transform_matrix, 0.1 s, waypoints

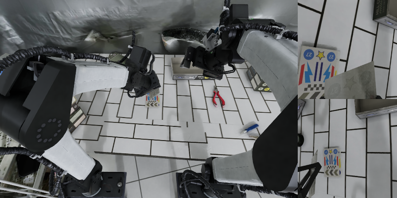R 342 -155 213, 50 31 -81, -5 -92 -39, 93. L 362 -9 99, 50 -39 -77, 12 -85 51, 46. Camera -83 -4 580, 62 2 -79, 1 -100 -2
right matrix: 0.864 -0.049 0.500 0.342 -0.233 -0.921 0.312 -0.155 0.446 -0.386 -0.808 0.213; gripper: 0.093
left matrix: 0.856 0.123 0.502 0.362 0.351 -0.852 -0.390 -0.009 0.380 0.510 -0.772 0.099; gripper: 0.046

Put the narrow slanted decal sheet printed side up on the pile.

right matrix: 0.879 0.058 0.473 0.311 0.025 -0.997 0.076 -0.187 0.476 -0.055 -0.878 0.209; gripper: 0.094
left matrix: 0.781 0.021 0.624 0.362 0.103 -0.990 -0.096 0.003 0.616 0.139 -0.776 0.108; gripper: 0.040
